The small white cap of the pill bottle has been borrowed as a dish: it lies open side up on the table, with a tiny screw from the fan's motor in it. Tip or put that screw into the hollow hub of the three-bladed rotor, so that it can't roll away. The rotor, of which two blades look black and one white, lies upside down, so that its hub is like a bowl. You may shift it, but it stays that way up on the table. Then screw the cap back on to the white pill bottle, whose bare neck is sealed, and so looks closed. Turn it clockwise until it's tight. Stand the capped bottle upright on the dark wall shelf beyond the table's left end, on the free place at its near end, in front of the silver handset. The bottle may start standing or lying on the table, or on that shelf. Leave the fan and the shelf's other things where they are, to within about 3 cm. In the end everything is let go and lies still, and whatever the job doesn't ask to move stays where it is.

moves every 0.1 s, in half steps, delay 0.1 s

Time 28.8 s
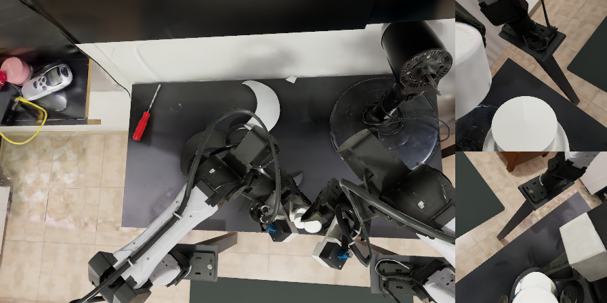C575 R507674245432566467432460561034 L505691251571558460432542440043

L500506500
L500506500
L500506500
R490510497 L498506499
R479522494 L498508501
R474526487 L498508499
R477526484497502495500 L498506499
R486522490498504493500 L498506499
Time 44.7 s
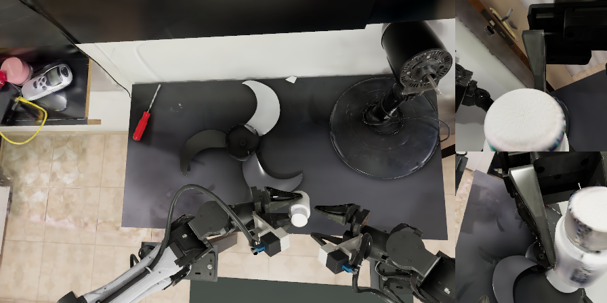C575 R511693247411532533512448584060 L505687254597517517504558418043

R487402509516496519500 L499510502
R480398511516498519500 L499508502
R484424514512502516500 L500508500
R488442513510504511500 L500506500
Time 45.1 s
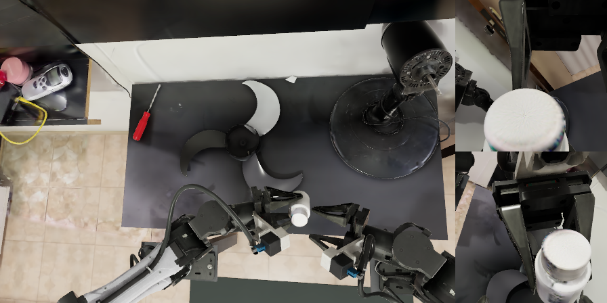C575 R509685247408526529511445583060 L505687254597517517504558418043

R496452514508506508500 L500506500
R499452512508506510500 L500506500
R499452510510506511500 L500506500
R499454510510506511500 L499504502
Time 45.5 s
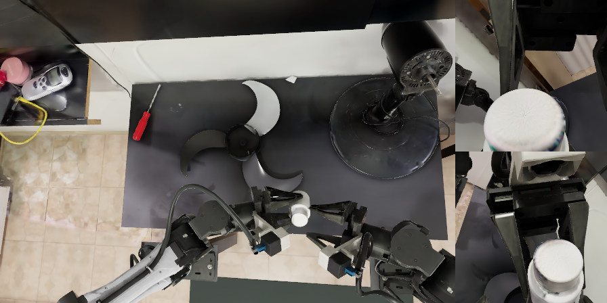C575 R508684247408526529511445583060 L505687254597517517504557418043

R501454511508506510500 L499504502
R502462509506506508500
R502474509505506505500
R502486507503506503500
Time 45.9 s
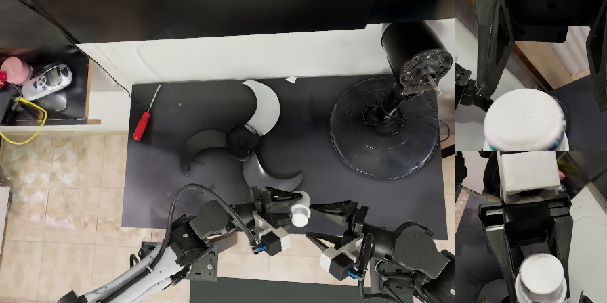C575 R508680248407522530513443581060 L505688254597517517504557418043

R503494505
R503496503
hold
hold
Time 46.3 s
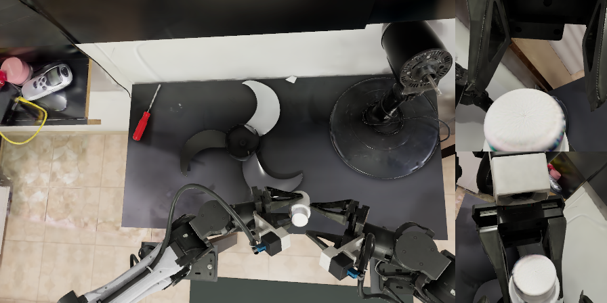C575 R508679248408522532514443581060 L505688254597517517504557418043

hold
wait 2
R491502502 L498502499498504506490
R482502506496500499500 L499502498497510510490
R474500505496500499495 L501490496499510504490
